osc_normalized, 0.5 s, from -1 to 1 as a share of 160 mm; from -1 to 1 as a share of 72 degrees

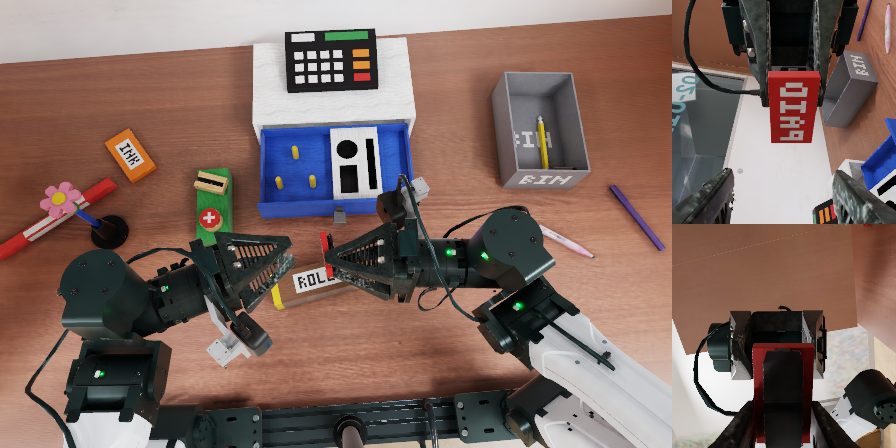R 197 21 284, 8 100 -2, -18 -1 -98, 25. L 207 84 287, 33 -94 -6, -18 1 -98, 45. Camera 72 30 786, 32 -2 -95, -7 -100 0

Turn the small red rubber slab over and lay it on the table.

[-0.001, -0.002, -0.002, 0.000, 0.000, 0.000, 1.00, -0.003, 0.000, -0.003, 0.000, 0.000, 0.000, 0.05]
